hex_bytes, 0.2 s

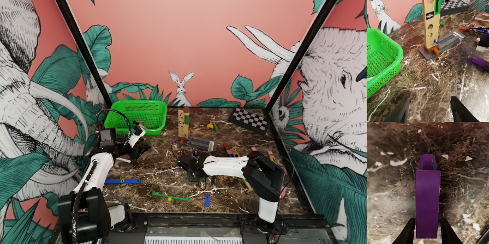R 76 860 340, 1 97 26, 100 -2 3, 34. L -187 698 438, 66 52 54, 63 1 -77, 55. Camera 879, 1 77 64, 100 -1 0

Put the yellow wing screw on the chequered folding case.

82A8117497F68038089D5800800800800800800667
